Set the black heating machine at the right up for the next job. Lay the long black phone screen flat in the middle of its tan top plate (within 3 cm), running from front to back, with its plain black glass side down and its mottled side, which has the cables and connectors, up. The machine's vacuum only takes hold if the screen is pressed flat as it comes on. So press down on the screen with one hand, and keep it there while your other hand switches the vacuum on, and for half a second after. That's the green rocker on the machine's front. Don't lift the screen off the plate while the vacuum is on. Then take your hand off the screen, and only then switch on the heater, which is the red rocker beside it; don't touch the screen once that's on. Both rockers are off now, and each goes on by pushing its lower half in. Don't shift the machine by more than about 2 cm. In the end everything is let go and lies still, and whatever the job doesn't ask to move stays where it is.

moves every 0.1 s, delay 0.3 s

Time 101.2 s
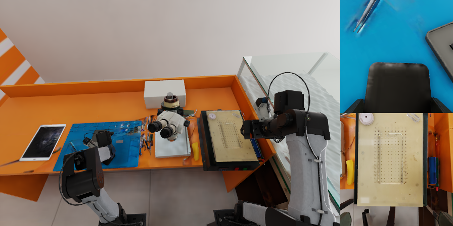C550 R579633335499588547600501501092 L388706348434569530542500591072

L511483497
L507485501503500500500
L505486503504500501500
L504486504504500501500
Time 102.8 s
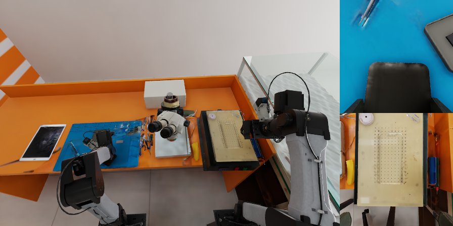C550 R579633335499588547600501501092 L392703345437572529542500591072

L499498502
L499498502
L499498502
L499498502
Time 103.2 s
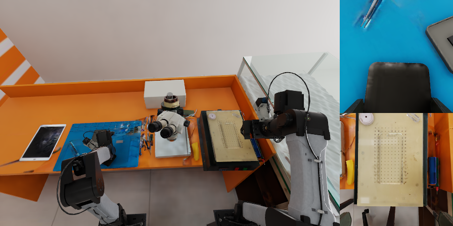C550 R579633335499588547600501501092 L391703345436571529542501591072

L499498502
L499498502
L500499502
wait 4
R500501499501502504500 L510491500
R500503498502504507500 L520482501
R499503498503504510500 L531479502502501500500
R498499497505505512500 L535482502505501499500
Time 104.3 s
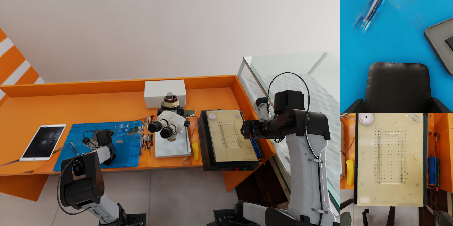C550 R579633335499588547600501501092 L391702345436572529542501591072

R496496497506506513500 L538489499505500498500
R495495498506504511500 L528495496504499498500
R495496498505504511500 L529498493504500497500
R496497498505505511500 L532500490504501496500
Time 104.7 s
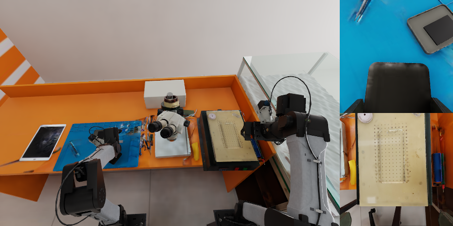C550 R580636334494588547600509497092 L403696346439572532546500589072

R497497498506506512500 L540503487503502495500
R496495498505505510500 L529507487502501496500
R496495498505504511500 L529508486502501496500
R496496499506504512500 L532507483501501495500
